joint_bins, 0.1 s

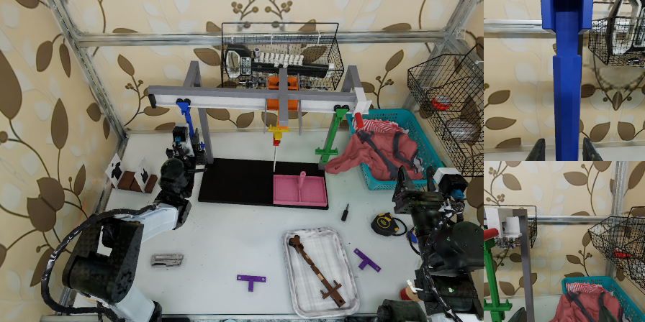R joints -4 24 30 5 0 0, 259 -325 367, 98 -6 18, -7 -100 0, 54. L joints -16 93 43 58 -13 2, 467 208 289, 99 -6 15, -6 -100 0, 29. Camera -115 49 881, 62 2 -78, 0 -100 -2

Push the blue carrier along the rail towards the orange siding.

128 128 128 128 128 128 148 126 129 129 129 126 128 52
